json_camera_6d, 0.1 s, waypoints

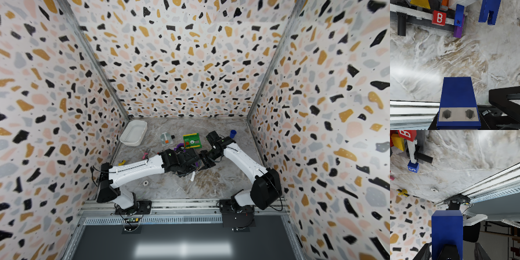R 17 207 742, -68 62 39, 49 78 -39, 46. L -23 224 735, 30 39 87, 85 -52 -6, 32. Camera 898, 1 -64 -77
{"right": {"position": [0.017, 0.207, 0.742], "rotation": [0.549, 0.074, 0.833, 0.485, 0.783, -0.389], "gripper": 0.046}, "left": {"position": [-0.023, 0.224, 0.735], "rotation": [-0.428, -0.765, 0.482, 0.854, -0.516, -0.061], "gripper": 0.032}}

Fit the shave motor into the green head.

{"right": {"position": [0.011, 0.209, 0.750], "rotation": [0.561, 0.075, 0.825, 0.466, 0.794, -0.389], "gripper": 0.048}, "left": {"position": [-0.024, 0.223, 0.735], "rotation": [-0.428, -0.763, 0.483, 0.856, -0.514, -0.053], "gripper": 0.000}}
